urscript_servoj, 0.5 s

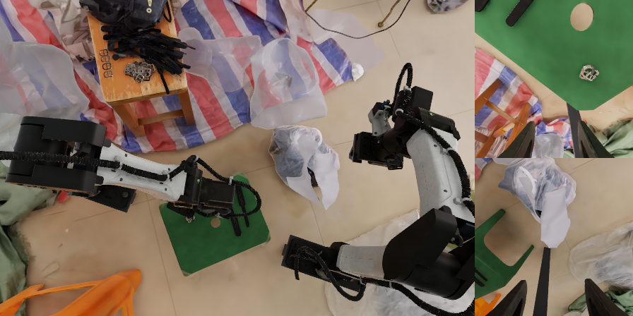R joints 0 94 65 -62 0 -10, 278 -309 462, -1 0 -100, 18 -98 0, 58. L joints -78 97 44 -38 0 17, 49 75 363, -1 3 -100, -99 10 1, 43. Camera -4 4 1239, 22 -2 -98, 32 -94 9
servoj([0.0039, 1.6409, 1.1341, -1.0773, 0.0010, -0.1820]) # right
rq_move(97) # right
servoj([-1.3618, 1.7014, 0.7602, -0.6625, -0.0031, 0.3054]) # left
rq_move(138) # left

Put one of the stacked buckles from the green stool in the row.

rq_move(96) # right
servoj([-1.5217, 1.8324, 0.7402, -0.4883, -0.0106, 0.4967]) # left
rq_move(136) # left
